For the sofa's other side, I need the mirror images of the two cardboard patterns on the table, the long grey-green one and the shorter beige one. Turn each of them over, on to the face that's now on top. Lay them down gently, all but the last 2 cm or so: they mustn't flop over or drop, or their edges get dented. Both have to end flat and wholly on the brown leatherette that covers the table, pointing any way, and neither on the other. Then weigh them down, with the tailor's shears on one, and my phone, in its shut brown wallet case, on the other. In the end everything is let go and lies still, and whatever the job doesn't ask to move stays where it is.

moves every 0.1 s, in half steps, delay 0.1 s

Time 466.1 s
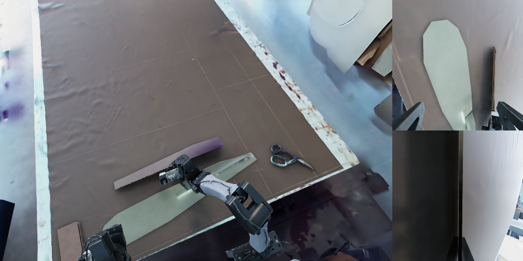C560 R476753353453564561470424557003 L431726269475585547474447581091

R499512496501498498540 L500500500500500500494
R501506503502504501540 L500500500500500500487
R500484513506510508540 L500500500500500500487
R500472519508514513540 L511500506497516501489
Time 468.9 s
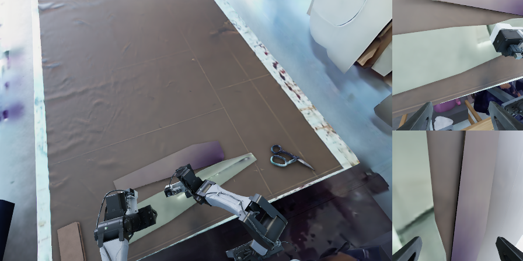C560 R489753336472579555471439574091 L456726287528591529591465522071

R566442544506586508500 L546486500497560503500
R566448542506586508500 L546486500497560503500
R567458540504586506500 L547486498497560503500
R568470537504580506500 L544486495497556501500
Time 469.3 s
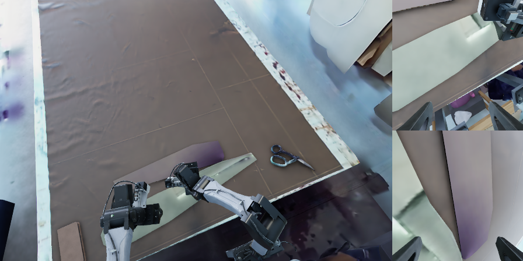C560 R495750338489582556492444582091 L460726290531592522595469494071

R567472534506576506500 L538488493496550501500
R561470532508568507500 L533488490496544501500
R549464539514556509500 L528490486494530498500
R543462541517552507500 L526488483492526498500
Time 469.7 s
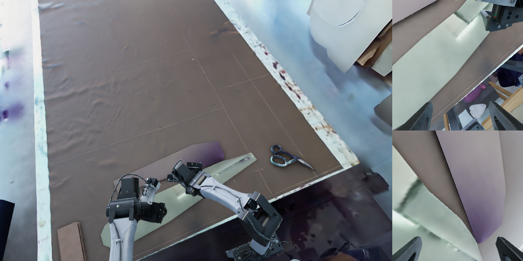C560 R500752337502586550508450586091 L463725292533593517592472473071

R542462541517550507500 L526488485492524498500
R541462543517550507500 L527488488492528498500
R543464543518552508500 L527490488492528498500
R542464541519550506500 L526490485492526498500
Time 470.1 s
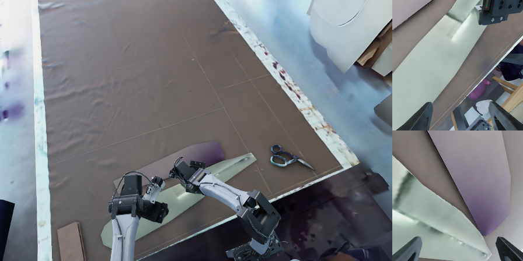C560 R503752337507588547519453586091 L465725293533593514589474463071

R534464538522542505500 L522490484490518497500
R528462538522536505500 L519490481490512497500
R525462541523530505500 L517490480490506497500
R522460543526528504500 L515490480490504497500
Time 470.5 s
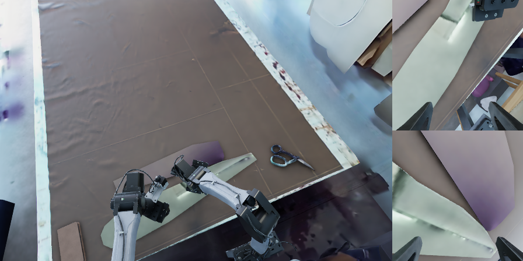C560 R504752337510589545524454586091 L466725294534593513587474457071

R520462542526528504500 L515490480489504496500
R520462542526526504500 L515490480490504497500
R519464538524524504500 L512492481490504497500
R516470530520520502500 L509496484492502498500
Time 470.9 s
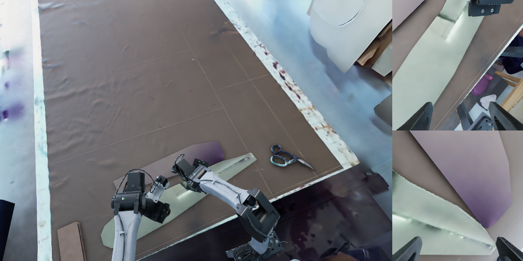C560 R506751340513587547529451582092 L467724293534593510586474456071

R508474521516514503500 L506498489495500496500
R501478515511508504500 L504500495
R499484510508504502500
R498488506505500504500
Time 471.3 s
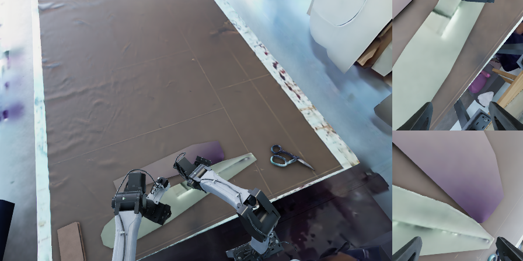C560 R507749342516585551534447578091 L468724291535593508586471457071

R497488503
R497492501
R498492499
R501496498
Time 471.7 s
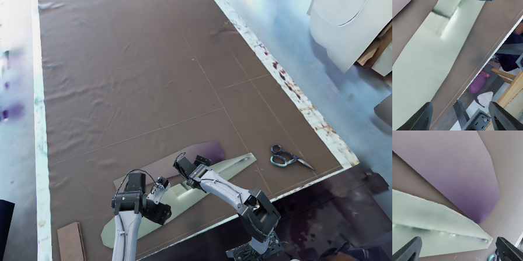C560 R507747343515584553535446576092 L468724291536593508585471457071

hold
R501504496
R501506496
R501506496
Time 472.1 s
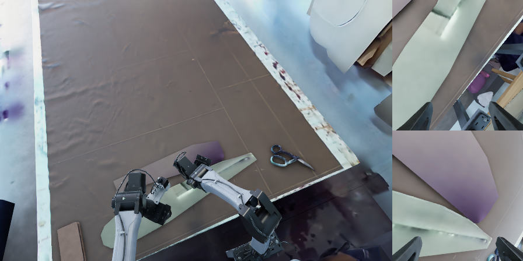C560 R507747343514583553536445576092 L468724291536593508585471457071

R501506496
R501506496
R499506496
R499506496
R499506496
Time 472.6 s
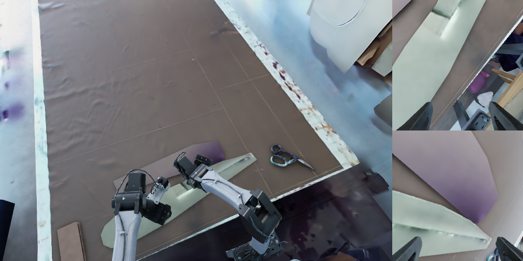C560 R507747343514583553535445576092 L468724291536593508585471457071

R514508496494516500500 L510500507501516503500
R528510498489532503500 L519500512503534503500
R542510501484546505500 L526498517505548504500
R546512502481554507500 L531492516507554504500
R545522498479556506500 L528488511507556504500
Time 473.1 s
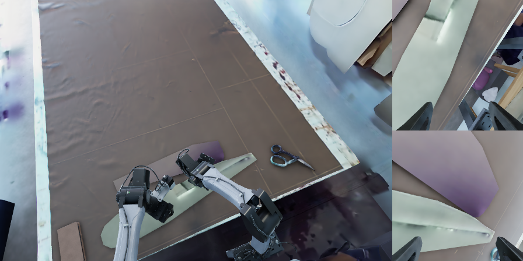C560 R511744345519585549549449570092 L471725295536593504577473442071

R545532489475558505500 L529488507507558504500
R549534486475558507500 L527490507505558504500
R548530488478558510500 L526492504505558504500
R548528488480560510500 L524492504505558504500
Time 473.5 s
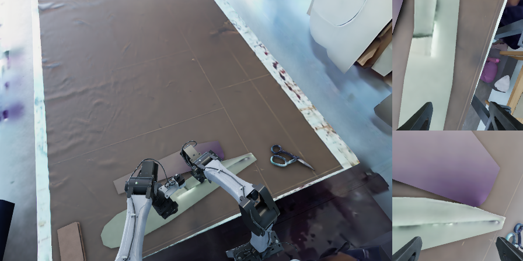C560 R518746346525589537569456558092 L476724299536593498557476422071

R544528489479558512500 L525492502504558506500
R539528489479558512500 L514492494503544505500
R540528488479558512500 L506494489500528506500
R540526488479558512500 L495496484496514507500
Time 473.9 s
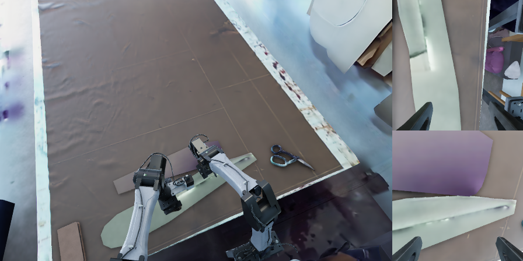C560 R526747347526593526585465538092 L480724301536593494538479410071

R540526486477558512500 L492496487496508507500
R540526488479558512500 L493496489496504507500
R538526487483558513500 L492496491496504507500
R537526484485558514500 L494496492496502505500
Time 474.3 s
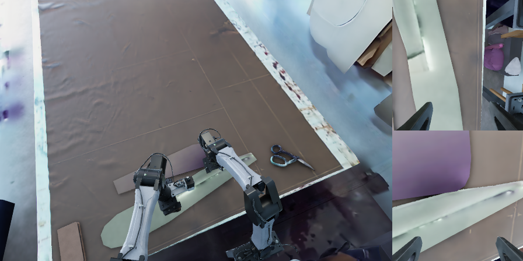C560 R533747348524596516595474515092 L480723300535594492536479409071

R536526486486558517500 L496498494
R537526484486558517500 L497500495
R537526484486558517500
R537524483488558517500
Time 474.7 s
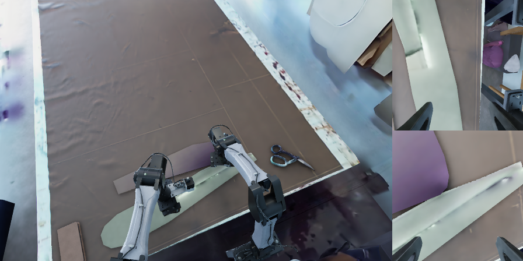C560 R539748350518598510598483488092 L479723299533594491536478409071

R535524482488558517500
R535522484490558518500
R531516489494558519500
R530514493498558518500
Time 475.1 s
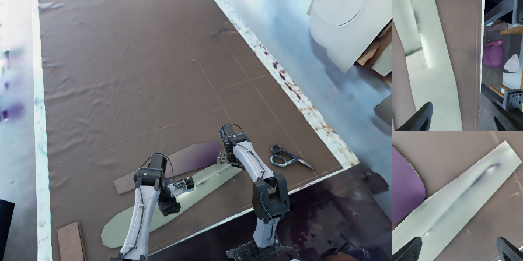C560 R547751350512599503592490462092 L479723299533594491536478409071

R529510495503558518500
R528504498507558517500
R528500503512558516500
R528500505512558516500
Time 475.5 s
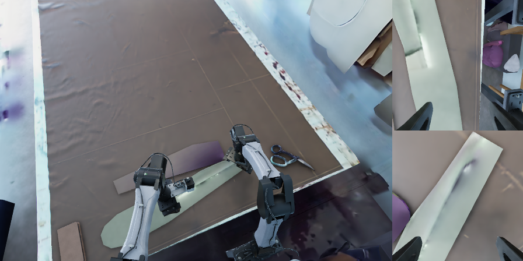C560 R553753350507600504579497439092 L479723299533594491536478409071

R527502507512558516500
R525504506511558518500
R522504505511560518500
R520506504510554516500
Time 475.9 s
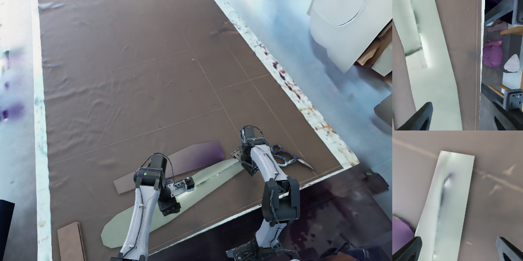C560 R560753351502600509559506420092 L479723299533594491536478409071

R515506505508546513500
R507504504505532512500
R501508503499522508500
R498512499496512507500
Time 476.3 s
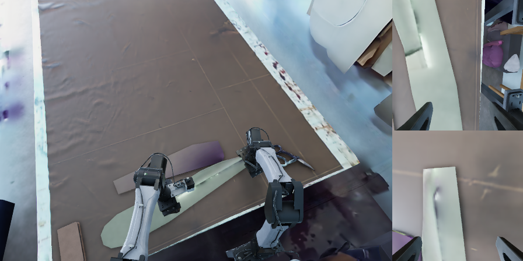C560 R563754351501599512544511411092 L479723299533594491536478409071

R497518495492508506500
R498524493490508505500
R499528491488506505500
R497532491486506504500
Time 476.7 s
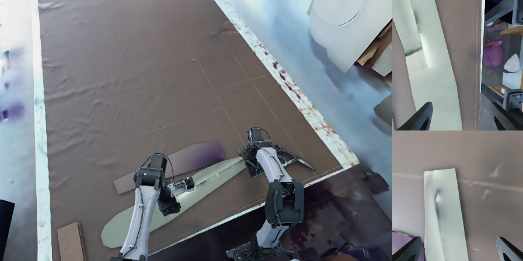C560 R563754351500599513543511410092 L479723299533594491536478409071

R497530491486506504500
R497530491486504504500
R496528492489504503500
R496526494489504503500
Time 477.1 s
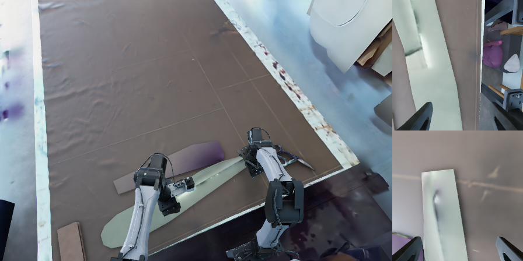C560 R564755351500599512543511410092 L479723299533594491536478409071

R494526494489504503500
R496520494491504503500
R496506499
R497496501
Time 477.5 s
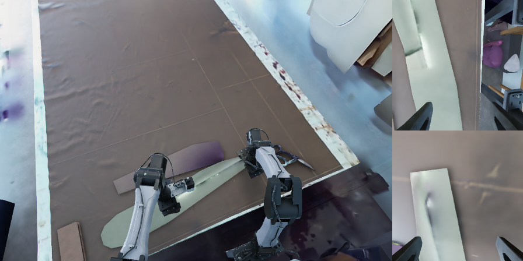C560 R563759351500600508541507409092 L479723299533594491536478409071

R497496501
hold
R500500494
R500502494
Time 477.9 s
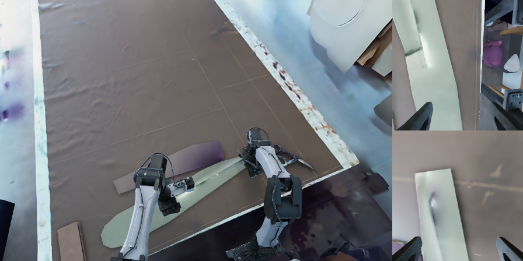C560 R563758351499600509541508409092 L479723299533594491536478409071

R499502496
hold
hold
hold
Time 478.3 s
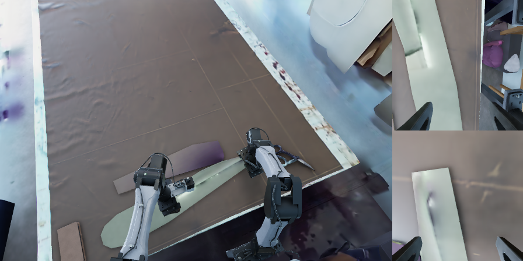C560 R563758351499600507541507409092 L479723299533594491536478409071

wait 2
R495506509498498499500 L510500507499498502500
R489512520496496499500 L519500514499496502500
R485518527494494500500 L531498522496494505500
R483520526494492500500 L536498526494490506500
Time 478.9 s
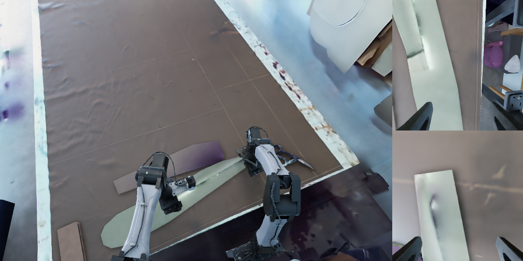C560 R563760354499600506541506409092 L482723302533594491536479409071

R480520523494490500500 L524500516494492506500
R478518522492490499500 L507502498492492506500
R483512513494490500500 L492502485492494506500
R485510508494490500500 L490502484492496506500
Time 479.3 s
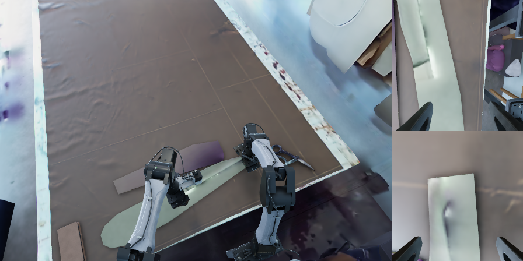C560 R561763359499600503543503410092 L486723306533594493539479410071

R487510502494490500500 L490502484494498506500
R489508503494492498500 L490502484494498506500
R490508499496492499500 L490502486494498504500
R494506494496492499500 L491502489496498505500
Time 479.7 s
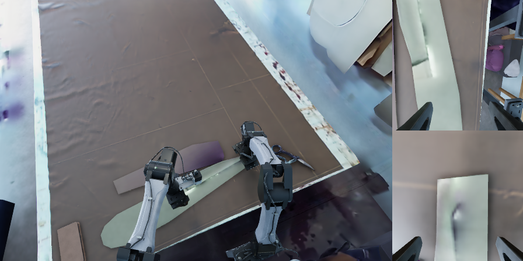C560 R560764360499600502544502410092 L486723305532594491540478411071

R494504494498492499500 L492500491
R494506494496494499500 L494500494
R494510492496494501500 L497500495
R496514492494494500500 L499500496
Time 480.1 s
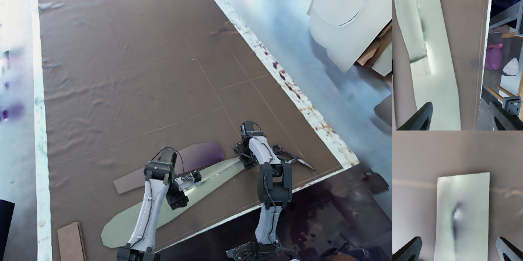C560 R559764360499600501545501410092 L485723304530595490541478411071

R499518491494496500500
R498514493
R500514494 L500494500
R500516494496496499500 L500494500
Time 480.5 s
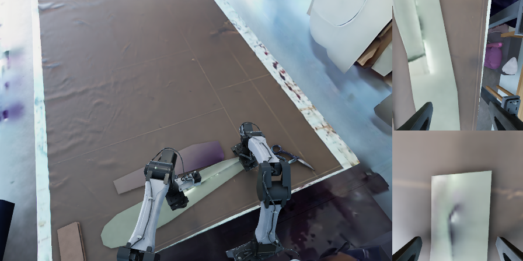C560 R559766359499600498545499411092 L485724304530595489541477412071

R500516494 L500494500
R500514494 L500494500
R497510495 L501494503
R497510495 L501494503
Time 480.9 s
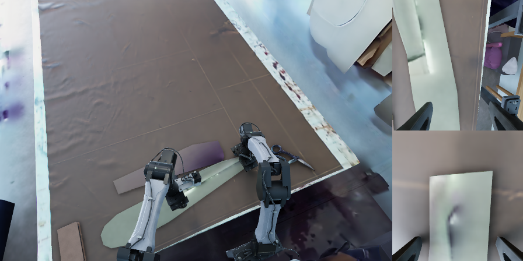C560 R559767359499600498546498411092 L485723304530595490541477412071

R497510495 L501496503
R497510495
R497510495
R497510495
R499510496
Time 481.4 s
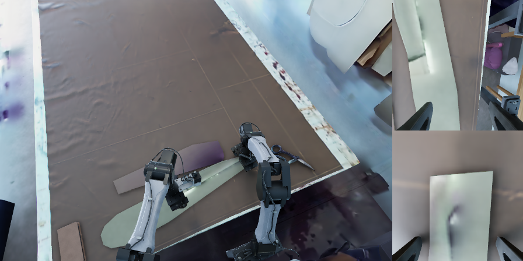C560 R559767359499600498546498411092 L485723304530595490541478411071

R499510496
R499510496
R499508496
R500508494
